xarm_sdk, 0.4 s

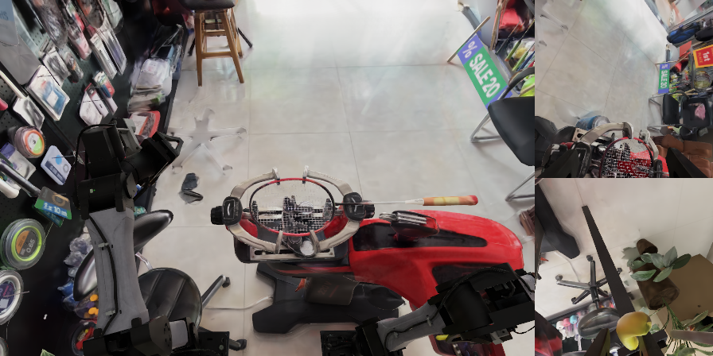R 24 -459 967, -29 34 -89, -93 12 35, 24. L 375 239 1321, 79 -33 -51, 18 -68 71, 69. Camera -90 4 1902, 55 1 -83, -1 -100 -2
right.set_servo_cartesian([23.6, -459.3, 967.5, 158.9, 16.6, -103.5])
right.set_gripper_position(224)
left.set_servo_cartesian([374.7, 239.1, 1321.2, 125.8, -28.9, 48.6])
left.set_gripper_position(638)

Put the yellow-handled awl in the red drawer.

right.set_servo_cartesian([-3.3, -488.6, 929.1, 158.5, 15.4, -118.5])
right.set_gripper_position(0)
left.set_servo_cartesian([374.7, 239.1, 1321.3, 125.7, -29.0, 48.6])
left.set_gripper_position(640)
